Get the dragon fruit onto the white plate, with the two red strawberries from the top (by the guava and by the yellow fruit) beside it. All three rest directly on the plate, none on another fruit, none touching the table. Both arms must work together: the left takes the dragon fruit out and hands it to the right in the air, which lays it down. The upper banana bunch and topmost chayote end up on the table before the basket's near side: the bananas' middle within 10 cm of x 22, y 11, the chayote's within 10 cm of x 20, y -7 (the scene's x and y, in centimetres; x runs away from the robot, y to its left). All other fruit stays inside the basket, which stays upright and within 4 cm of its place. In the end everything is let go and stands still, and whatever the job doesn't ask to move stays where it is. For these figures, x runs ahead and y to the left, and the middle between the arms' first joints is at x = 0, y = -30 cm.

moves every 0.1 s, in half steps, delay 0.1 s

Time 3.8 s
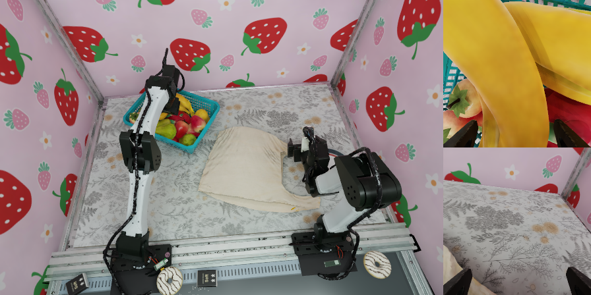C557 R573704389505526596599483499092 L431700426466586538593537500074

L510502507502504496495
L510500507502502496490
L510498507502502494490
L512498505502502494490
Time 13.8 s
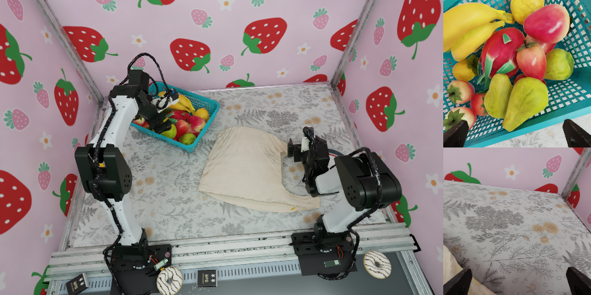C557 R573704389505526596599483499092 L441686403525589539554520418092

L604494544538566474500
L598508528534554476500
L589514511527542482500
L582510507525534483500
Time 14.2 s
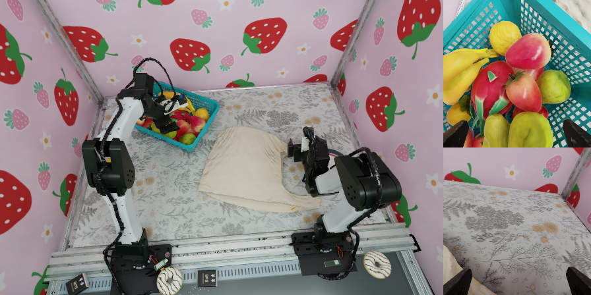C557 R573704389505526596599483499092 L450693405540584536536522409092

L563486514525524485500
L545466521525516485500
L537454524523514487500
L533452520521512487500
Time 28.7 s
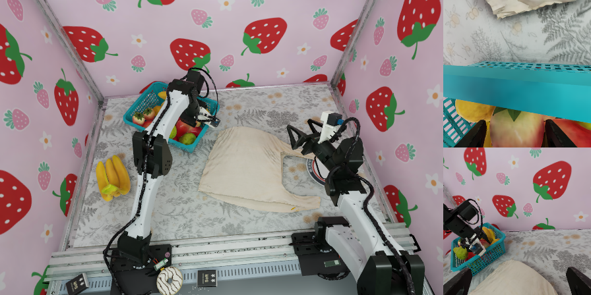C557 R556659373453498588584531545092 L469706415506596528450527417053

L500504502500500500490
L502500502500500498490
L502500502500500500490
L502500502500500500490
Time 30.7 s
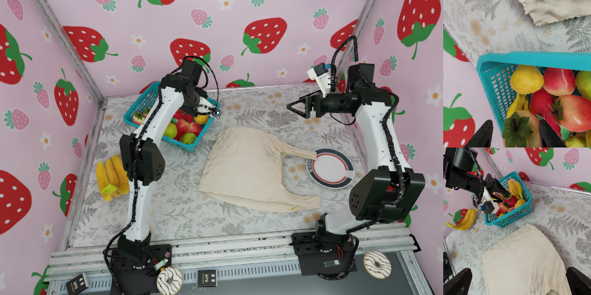C557 R551650384421544543560543567092 L480684412521587545449549430043

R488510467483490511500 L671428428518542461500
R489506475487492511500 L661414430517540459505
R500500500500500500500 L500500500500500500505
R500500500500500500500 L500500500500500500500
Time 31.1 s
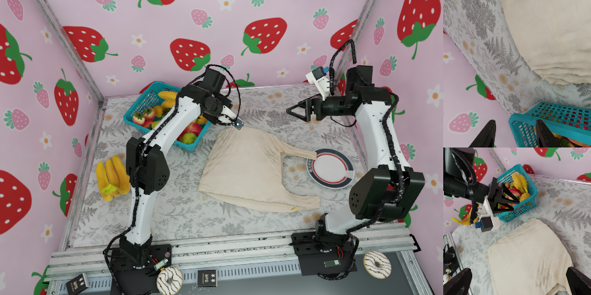C557 R550651382420545539558546567092 L504682402540581542442558443036

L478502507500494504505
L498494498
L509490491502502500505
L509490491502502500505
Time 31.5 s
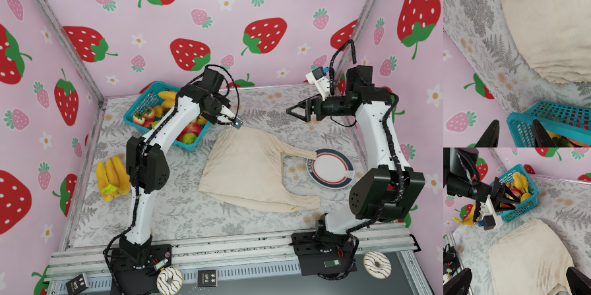C557 R550651382420545540558546567092 L499684405537583542443556440031

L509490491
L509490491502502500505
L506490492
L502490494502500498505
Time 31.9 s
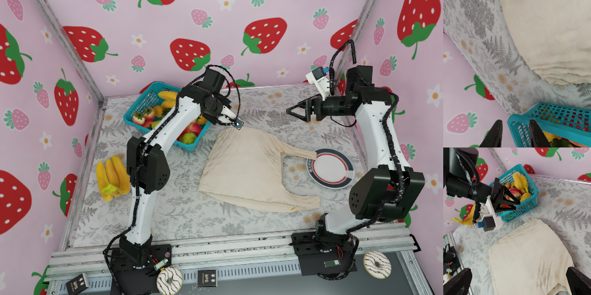C557 R550651382420545540558546567092 L500684404537583542443556440024

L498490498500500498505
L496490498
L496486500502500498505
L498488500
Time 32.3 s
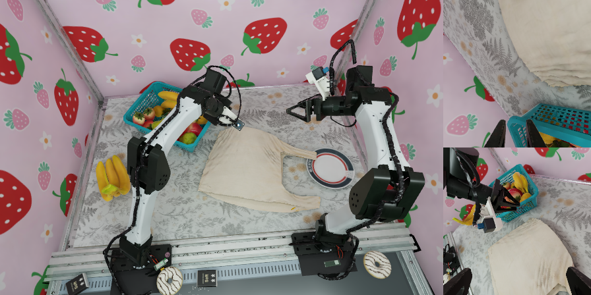C557 R550651382420545540558546567092 L501685404537583542443556440018

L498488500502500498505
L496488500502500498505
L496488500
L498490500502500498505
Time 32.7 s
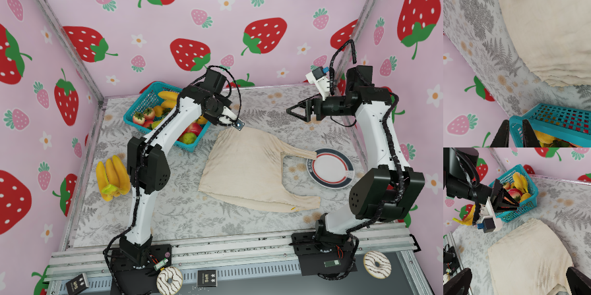C557 R550651382420545540558545567092 L501684404538583542443556441012

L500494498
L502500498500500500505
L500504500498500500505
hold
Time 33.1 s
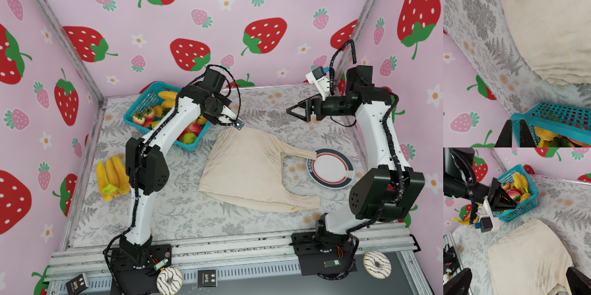C557 R550651382420545540559545567092 L500683403538582543443557441005

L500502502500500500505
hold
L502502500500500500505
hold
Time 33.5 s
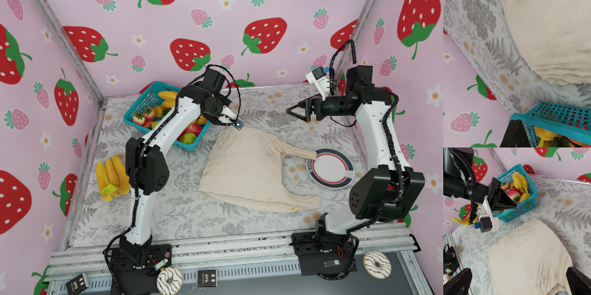C557 R550651382420545540559545567092 L500683403538582543443557441000

hold
L484496499490494493500
L468490498483490485500
L440480492468480472500
L415466489456470463500
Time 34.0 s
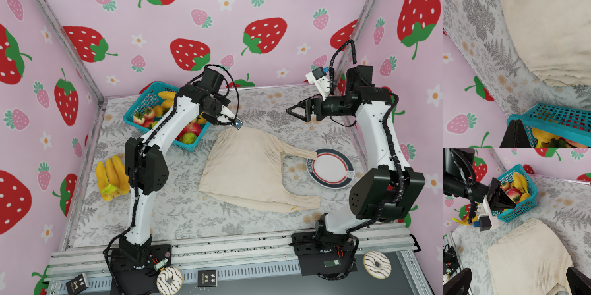C557 R550651382420545540559545567092 L497683403540583539447556436000

L399456486445462455500
L397446480439458446500
L405460478435458446500
L411484477431458446500
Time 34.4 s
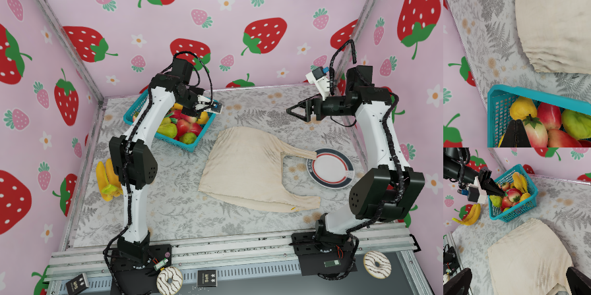C557 R550651382420545540559545567092 L477676406551580531477548415000

L429512486433464452540
L440544496434470458540
L455570511444476465540
L463578518452480471529
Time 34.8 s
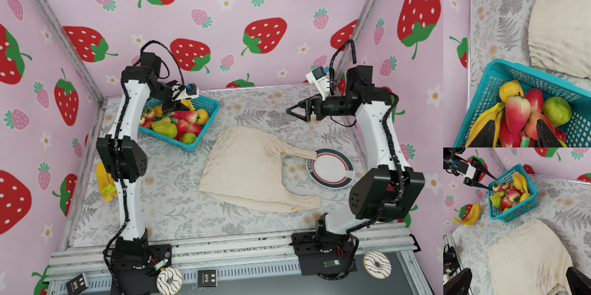C557 R550651382420545540559545567092 L462675410561575525503529404048

L474578525463484478521
L484574535475488482506
L492570530481492487500
L496562528485494491500
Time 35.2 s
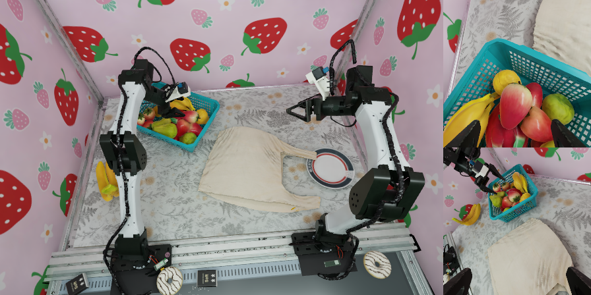C557 R550651382420545540559545567092 L457686415565573521512518402068

L499544516488496493500
L502528506490498493500
L502522494488498493500
L502520494488498493500
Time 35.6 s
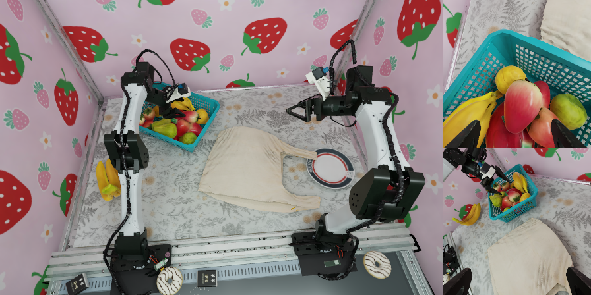C557 R550651382420545540559545567092 L457689418565573522513518402068

L502520494488500493500
L502520492488500493500
L502520494490500495500
L500520492490500497500
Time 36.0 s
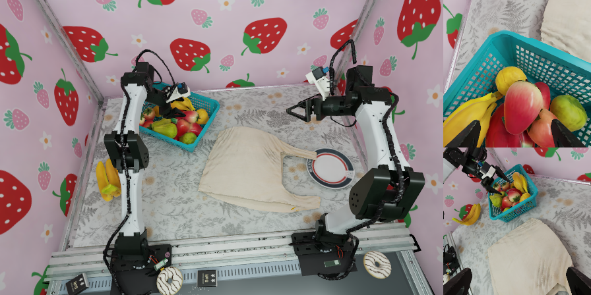C557 R550651382420545540559545567092 L457689418566572521514516402068

L502516494492500498500
L500514494494500500500
L500508498
hold
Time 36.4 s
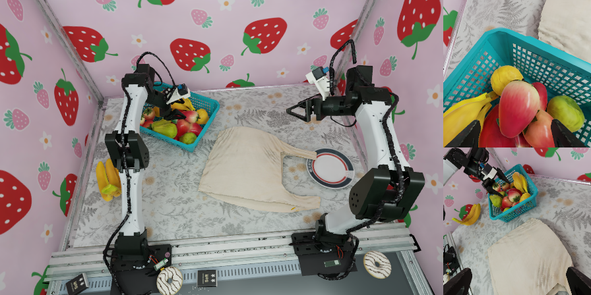C557 R550651382420545540559545567092 L457691417567572518514512402068

hold
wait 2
L504504502504502508507
L508510502507504516507
L512520503512510531500
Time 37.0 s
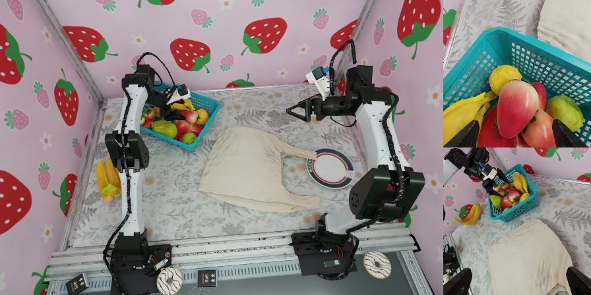C557 R550651382420545540559545567092 L457692417566573518514512402075

L514528503515514543500
L526534506519518551500
L528540508521522555500
L523552515517516545500
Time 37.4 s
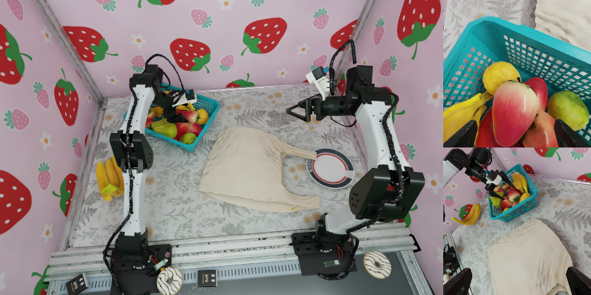C557 R550651382420545540559545567092 L462696416553583517504518402075

L517562523514510533500
L509558525511504523500
L505552524509502517500
L503530522511502513500
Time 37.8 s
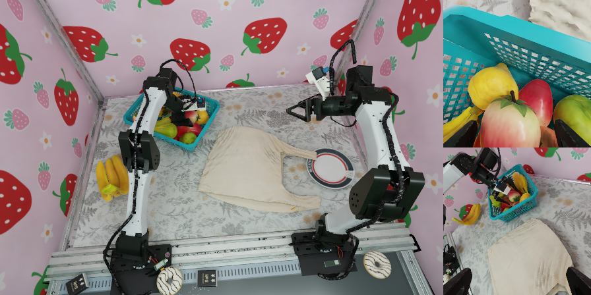C557 R550651382420545540559545567092 L464705417545588517498520402075

L505518518509502509500
L499512518509502509495
L495506518509500509495
L493506518509500509490
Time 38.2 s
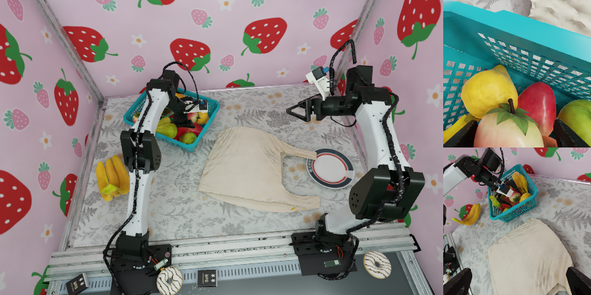C557 R550651382420545540559545567092 L466706417545588517497520402071

L493506518509500509490
L493506516508500508490
L491506509506500508490
L496506504502502504490
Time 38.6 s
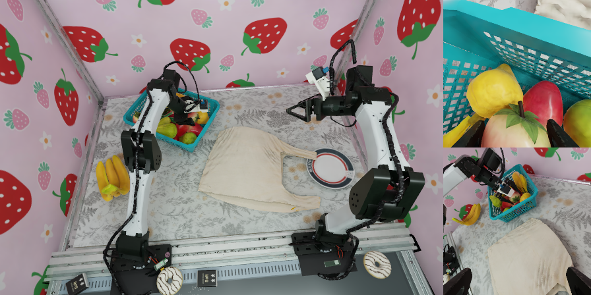C557 R550651382420545540559545567092 L465706419543588520496524403057

L498504502502502502490
L500504498498502500490
L500504496498500500490
L500502496498500500495
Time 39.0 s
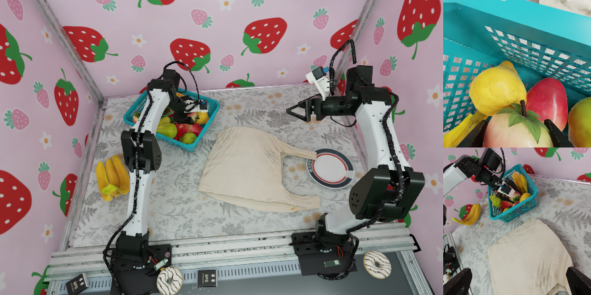C557 R550651382420545540559545567092 L465707420542588521496525403054

L500502496498500500495
L500502496498500500495
L500502496498500500505
L500502496
L500502496
hold
R496506498492502502500 L502484500502500498500
R492512498484504503500 L502468502506500498500
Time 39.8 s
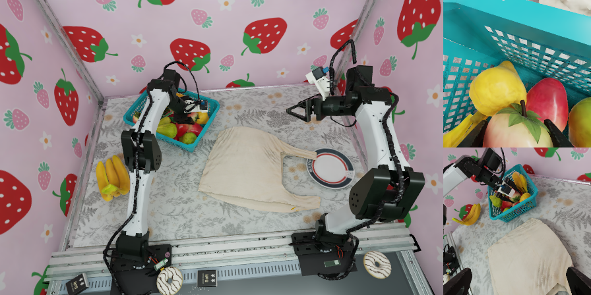C557 R550651382420545540559546567092 L465707420542588521495525403054

R486520495474506504500 L502450506510500497500
R482528495464508504500 L504432508514500495500
R482530493464508504500 L501406510522500493500
R485526491468508502500 L501382512529500492500
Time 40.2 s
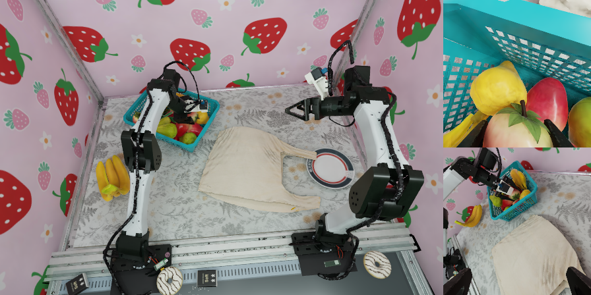C557 R549654382420548537560555558092 L465706420542588521495526403054

R491516491478506501500 L507346512537502488500
R494510492484502501500 L513314513545504487500
R494508494490500499500 L549322493545514483500
R494506496492500500500 L584338475545524481500
